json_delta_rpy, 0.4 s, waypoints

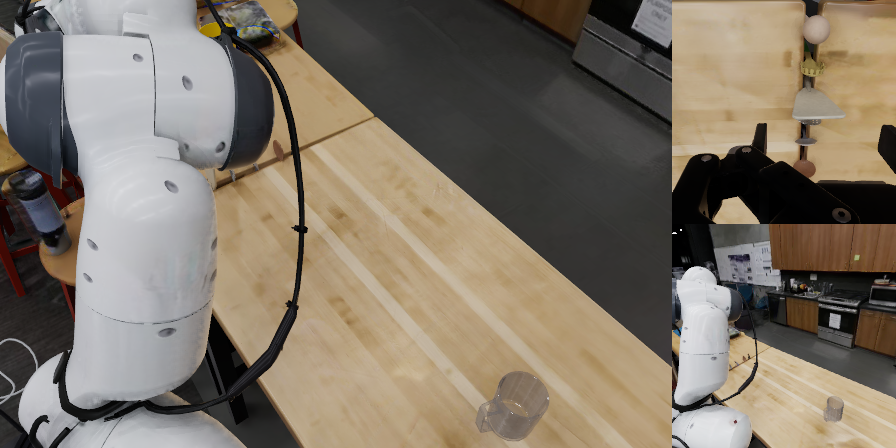R 359 535 248, 15 -1 -99, 21 98 2, 84. Camera -12 -292 919, 46 47 -75, 71 -71 0

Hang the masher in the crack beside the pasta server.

{"arm": {"position": {"x": -2.0, "y": -5.4, "z": 3.3}, "rotation": {"roll": -1.1, "pitch": 1.1, "yaw": 0.5}}}
